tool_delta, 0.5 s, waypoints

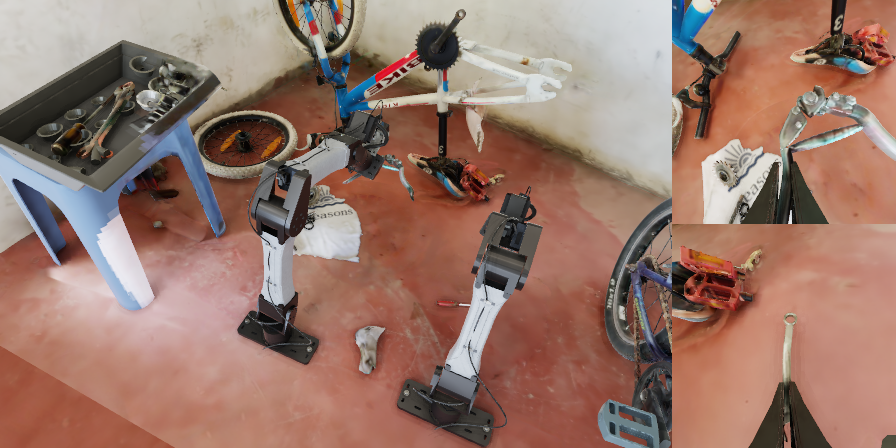R 463 932 859, 28 67 69, 84 18 -52, 7. L 89 787 974, 30 72 63, 82 15 -56, 12. Camera 983, 0 72 69, 100 1 0

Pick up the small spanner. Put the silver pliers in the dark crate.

R524481475505508501493 L530474451509511498488
